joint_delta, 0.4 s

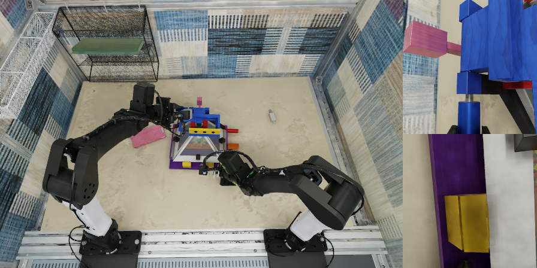R joints 45 92 30 13 10 -48, 268 -72 21, 56 34 -76, 82 -11 56, 0. L joints -19 101 70 -6 26 77, 440 77 166, 52 -64 -57, -72 4 -69, 16. Camera -102 -11 898, 51 1 -86, -1 -100 -2

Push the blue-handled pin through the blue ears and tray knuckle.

R499502497479498501500 L500501501499500500497
